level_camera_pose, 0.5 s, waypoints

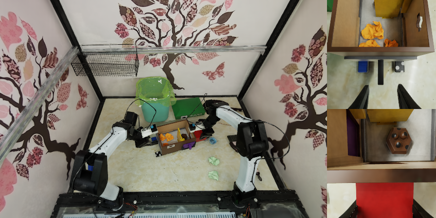R 215 816 480, -37 92 -10, -27 0 96, 60. L -95 777 415, 55 82 17, 27 1 -96, 42. Camera 889, -1 76 64, 100 1 0
R554704370463592490473500596060 L476694354555582517527501404042

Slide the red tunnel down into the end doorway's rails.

R554701370464593490474500596080 L476694354555582517528501404042
